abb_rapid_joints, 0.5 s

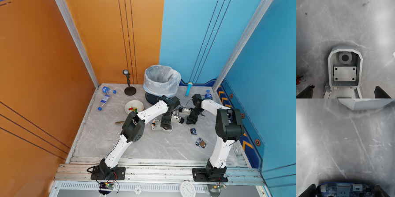R joints 4 115 78 -50 -10 -66, 374 -250 17, 5 17 -98, 94 -34 -1, 72. L joints -48 136 125 -74 8 56, 306 -68 66, -5 -15 -99, -97 25 1, 80. Camera -119 75 865, 64 0 -77, 1 -100 1
T_ROB_R: MoveAbsJ [3.9,114.5,78.0,-50.0,-10.1,-66.1], vmax, fine, tool0;
T_ROB_R: g_MoveTo 71.8;
T_ROB_L: MoveAbsJ [-47.9,136.1,124.8,-74.1,8.1,56.3], vmax, fine, tool0;
T_ROB_L: g_MoveTo 79.7;

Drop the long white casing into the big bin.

T_ROB_R: MoveAbsJ [3.9,114.5,78.0,-50.2,-10.1,-66.1], vmax, fine, tool0;
T_ROB_R: g_MoveTo 85.9;
T_ROB_L: MoveAbsJ [-49.3,137.5,119.8,-67.3,8.0,55.0], vmax, fine, tool0;
T_ROB_L: g_MoveTo 79.5;
